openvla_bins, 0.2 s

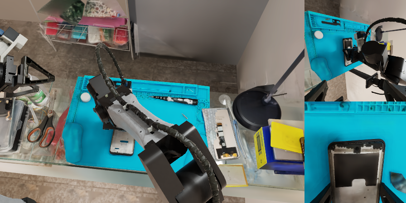R -83 69 793, 3 24 97, 100 8 -5, 71. L -261 -42 594, 71 12 69, 70 -23 -68, 87. Camera 753, 0 -47 -88

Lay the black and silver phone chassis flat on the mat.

128 128 128 129 128 128 155 128 128 128 128 128 128 240
